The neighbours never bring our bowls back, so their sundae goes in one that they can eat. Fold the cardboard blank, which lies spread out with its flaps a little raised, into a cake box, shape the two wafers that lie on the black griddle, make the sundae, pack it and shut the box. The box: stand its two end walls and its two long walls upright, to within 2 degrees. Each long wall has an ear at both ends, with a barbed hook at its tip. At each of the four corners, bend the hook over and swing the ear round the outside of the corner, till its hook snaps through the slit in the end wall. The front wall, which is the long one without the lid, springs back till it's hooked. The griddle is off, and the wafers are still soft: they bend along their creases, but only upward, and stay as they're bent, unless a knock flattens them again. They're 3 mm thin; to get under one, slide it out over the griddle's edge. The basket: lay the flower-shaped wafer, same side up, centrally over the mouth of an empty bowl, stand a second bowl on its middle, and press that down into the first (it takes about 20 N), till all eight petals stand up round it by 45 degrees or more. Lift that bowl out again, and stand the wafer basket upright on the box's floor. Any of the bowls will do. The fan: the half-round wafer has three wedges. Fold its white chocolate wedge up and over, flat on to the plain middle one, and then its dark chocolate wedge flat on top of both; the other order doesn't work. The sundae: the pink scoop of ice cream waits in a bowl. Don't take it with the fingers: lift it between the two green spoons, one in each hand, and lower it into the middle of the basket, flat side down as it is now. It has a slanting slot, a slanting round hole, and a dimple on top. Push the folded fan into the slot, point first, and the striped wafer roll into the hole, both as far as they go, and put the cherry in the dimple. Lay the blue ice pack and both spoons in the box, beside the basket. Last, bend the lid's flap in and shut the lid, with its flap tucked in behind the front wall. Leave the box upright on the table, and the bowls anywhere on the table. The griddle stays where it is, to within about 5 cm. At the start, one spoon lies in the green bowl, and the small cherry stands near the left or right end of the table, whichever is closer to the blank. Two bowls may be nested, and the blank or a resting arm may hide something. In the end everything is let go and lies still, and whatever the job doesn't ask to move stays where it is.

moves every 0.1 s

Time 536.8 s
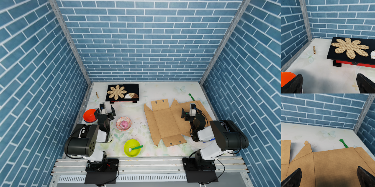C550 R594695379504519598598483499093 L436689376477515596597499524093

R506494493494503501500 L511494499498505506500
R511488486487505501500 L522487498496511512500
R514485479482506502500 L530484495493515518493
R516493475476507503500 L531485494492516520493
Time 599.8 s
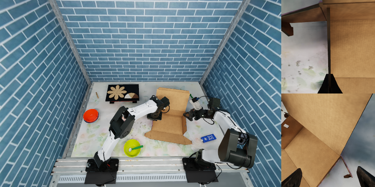C550 R586691364445568549580525554092 L527707360499599514599503485002

R501504502 L502498503503501500499
R500502501 L502498503503501500499
R500502501 L502498503503501500499
R500502501 L502498503503501500499
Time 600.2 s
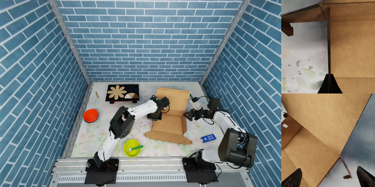C550 R587691365446568549580525554092 L527707360500599514599503485002

L502498503503502500499
L502498503503502500499
L502498503503502500499
L502498503503502500499
L502498503503501500499
L502498503503502500499
L502498503503502500499
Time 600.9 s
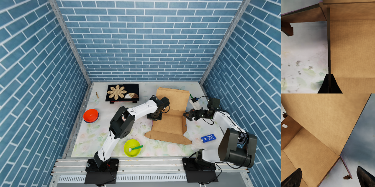C550 R587692365446568550580525554092 L527707360500599514599503485002

L502498503503502500499
L502498503503502500499
R501510503 L502497502503502500499
R502521506500499500500 L502497502503502500499
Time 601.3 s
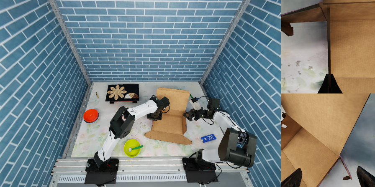C550 R587693365446568549580525554092 L528707360500599515599503485002

R503529509500498501500 L502497502503502500499
R504529512 L502497502503501500499
R504515511504498500500 L502497502503502500499
R503503509505498500500 L502497502503502500499
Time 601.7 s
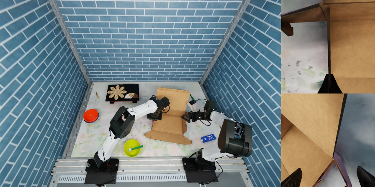C550 R587703367445569546580528553092 L528707360500599515599503485002

R501492498506498499500 L502497502503502500499
R500489487505499500500 L502497502503502500499
R494491480505500498500 L501497502503501500499
R489491480507501495500 L501497502503502500499
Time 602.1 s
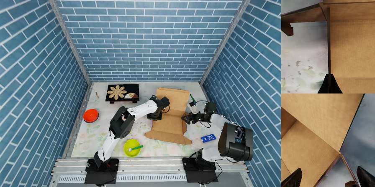C550 R586703364445569548580526554092 L528707360500599515599503485002

R488495487506507493492 L502497502503502500499
R488497495505513491492 L501497502503502500499
R491498503504519492491 L501497502503502500499
R495497507503523493495 L501497502503502500499
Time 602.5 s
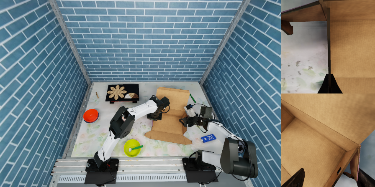C550 R581703359456571555585515550083 L528707360500599515599502485002

R498497510502525495493 L501497502503502500499
R499496510501526497495 L501497502503502500499
R499495513501527498493 L501497502503502500499
R499493515500527498495 L502497502503502500499
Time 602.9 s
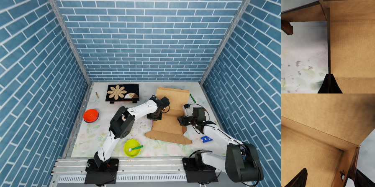C550 R579704362477574563596507527073 L528707360500599515599502485002

R506492511501513499500 L502497502503502500499
R510491506501499500500 L502497502503502500499
R510490504502494501500 L502497502503502500499
R509490504502487500500 L502497502503502500499
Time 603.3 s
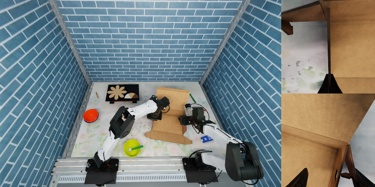C550 R582705363481576562597507521072 L528707360500599515599502485002

R505490505503483499500 L501497502503502500499
R504490506503483499500 L501497502503502501499
R501490509503485498494 L501497502502502501499
R499490511503487497494 L501497502502502501499
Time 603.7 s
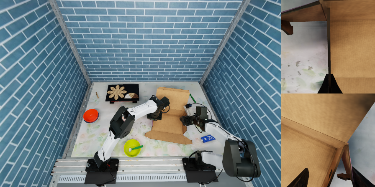C550 R584706363474577559594506533068 L528707360500599515599502485002

R500490514503489495500 L501497502502502501499
R502491514503491495500 L501497502502502501499
R503490512503493496500 L501497502502502501499
R502490509503495498500 L501497502502502501499
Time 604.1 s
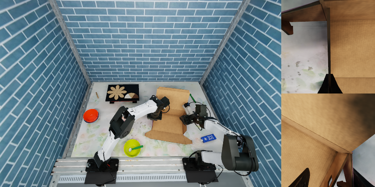C550 R584707364473578556592502540066 L528707361500599515599502485002

R502489507503497499500 L501497501
R501489507503498500500 L500498499
R502489507503498500500 L498498498
R502489507504499500500 L497499496
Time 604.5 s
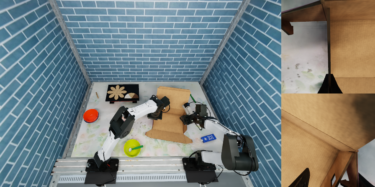C550 R584707364473578556591502541066 L529707362501598517599501485002

R501489507503499500500 L497499496
R501489507503499501500 L497499496
R501489507503499501500 L497499496
R501489507503499501500 L497499496
R501489507503499501500 L497499496
R501489507503499501500 L497500496
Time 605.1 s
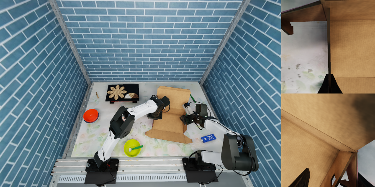C550 R584706365473578556591502541066 L529706362501598518599502485002

R501490506503499500500 L497500496
R501494504 L496501496
R500497501 L496501496
L496502495
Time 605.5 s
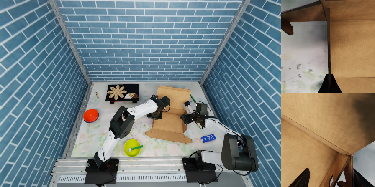C550 R584704366472577558591501542066 L529706362501598519599502484002

L497502495
R501498501 L497502495
R501498501 L497502495
R500498501 L496502495
R500498501 L496502495
R501498501 L496502496
R500498501 L496502495
L496502495
R500498501 L497502495
R503496508502501500500 L496502495
R504494514502502500500 L496502496
R504494514 L496502496
R505496515502504500495 L496502495
R506497513501505500495 L497502495
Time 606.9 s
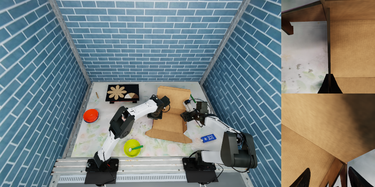C550 R585703369473576558591501541063 L529706362501598519599502484002

R506498512501505500500 L497502495
R504498508501511500494 L496502495
R503500502501517500494 L496502496
R506500501501523500484 L496502496
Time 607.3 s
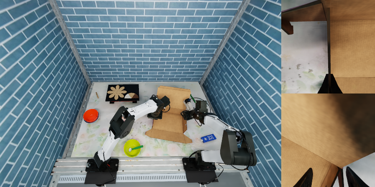C550 R585703372477577560594502534053 L529706362501598519599502484002

R507500500502525500487 L496502495
R512501500502528500484 L497502495
R513501500501529500491 L497502495
R512501500501529500486 L497502496
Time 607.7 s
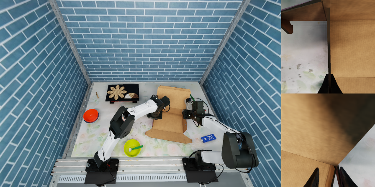C550 R586702373491576564599502512033 L528706362501598518599502484002

R511501500500529500490 L496502496
R509501499500526500487 L497502496
R507502499499521500492 L498502496
R506502499499515500478 L498502496
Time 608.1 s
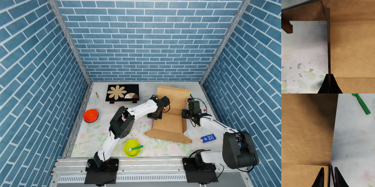C550 R588702373504577564600502492012 L528706362500598518599503484002

R505502499500510500482 L498502496
R503501499500506500494 L498502497
R501502499 L497502496
R501502499 L497502496
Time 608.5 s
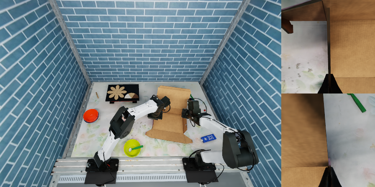C550 R589702373507576564599503486005 L529706362501598519599502485002

R501502499 L497502496
R500502499 L497502496
R501502499 L497502496
R501502499 L497502496
R500502499 L497502496
R500502499 L497502496
R500502499 L497502496
R500502499 L498502496
R500502499 L498502496
R500502499 L498502497
R500502499 L498502497
R501502499 L498502497
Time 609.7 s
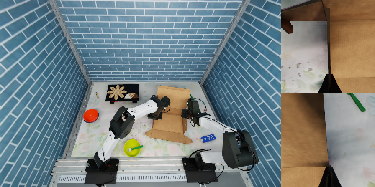C550 R588702373507576564599502486005 L529706362500598518599503485002

L499502497
L499502497
L499502497
R501501499 L499502497
L499502497
L499502497
R501501499 L499502497
R502501499 L499502497
R502501499 L499502497
L499502497
L499502498
R502501499 L499502498
L499502498
L499502497
L498501495498501500529
L497500493497501501529
L497500494497500500520
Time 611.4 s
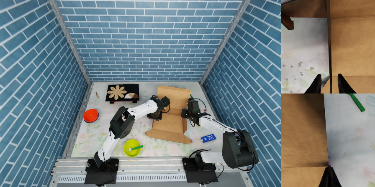C550 R588702373508577564599502485005 L527706361498599517598505482030

L499500495
L502485497499498498500
L503470497499498497500
L504458499499497498500
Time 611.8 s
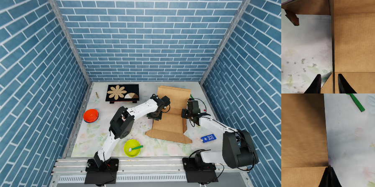C550 R589702373508577564599502485005 L527702360497599516598506482030

L503453500499497498500
L499465503501502494509
L493482504503507491509
L493493507505512488515
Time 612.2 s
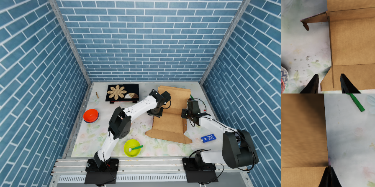C550 R589702373508577564599502485005 L526694361500599516597504477041

L501484517510515481510
L513475525514517475515
L519473528516519473510
L520476527516520473515
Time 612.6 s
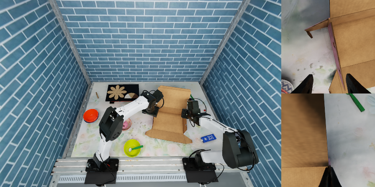C550 R589702373508577564599502485005 L523693365516596522592493461060

L521478527516520474510
L521476527516521473515
L521473527517521473510
L521470526517521472515
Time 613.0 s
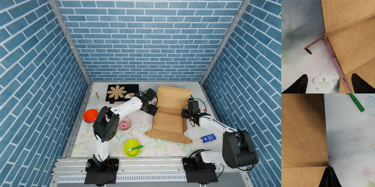C550 R589702373508577564599502485005 L523694371536590525581483444078

L521469524518522472510
L521474521516519475512
L520479518513516479507
L519481514511512482500
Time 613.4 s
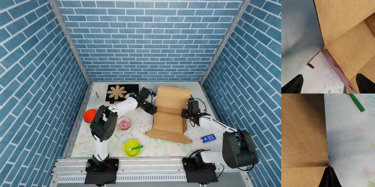C550 R589702373508577564599502485005 L525694375553581526568477431092

L517485512509510484500
L513490509506507487500
L513491509505505489500
L514492510506503490500
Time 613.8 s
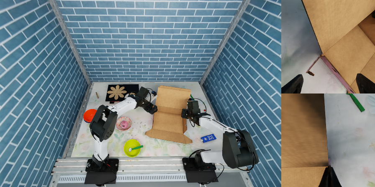C550 R589702373508576564599502485005 L527692377559576526562477425092

L515495510506503491500
L515497511505502491500
L514497508504502492500
L512496506503502492500
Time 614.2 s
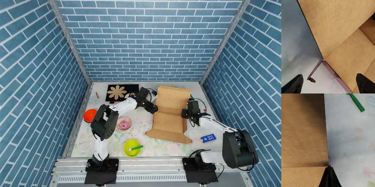C550 R589702373508576564599502485005 L528693379561574528561479424092

L511494504502502493500
L510494503502501493500
L509494503501501493500
L509494503501501493500
L509494502501501493500
L509494502501501493500
L509494502501501493500
L509494502501501493500
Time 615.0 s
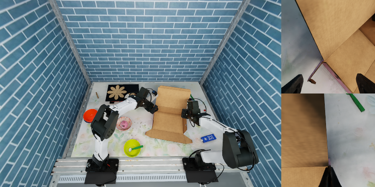C550 R589702373508576564599502485005 L529693379561574529561479423092

L509494502501501493500
L508494502501501494500
L506495503501500495500
L504497502
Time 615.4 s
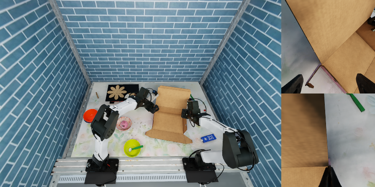C550 R589702373508576564599502485005 L530692380565571529559477422092

L502499502
L502499501
L501498501
hold
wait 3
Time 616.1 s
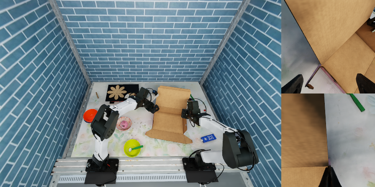C550 R589702373508577564599502485005 L531692380565570529559477423092

hold
R499499501 L500510502
L500521502499499500500
R499498502 L499530503
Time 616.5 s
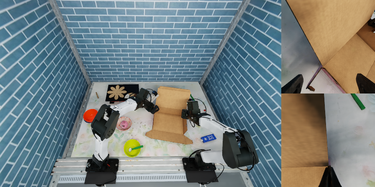C550 R589703372508578562599501485005 L531695380566570529559476423092

R500496504 L499534504
R499495505 L499522505
R499495506 L500508505
R499495506 L502492497503499498500
